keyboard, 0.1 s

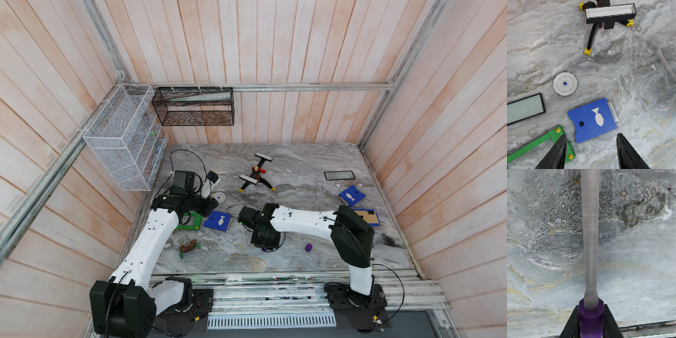R 41 844 291, -1 100 -2, 98 0 -22, 20. L -164 703 412, 34 79 50, 83 0 -56, 47. Camera 880, 0 78 63, 100 0 0

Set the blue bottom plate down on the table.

R> f2 x13
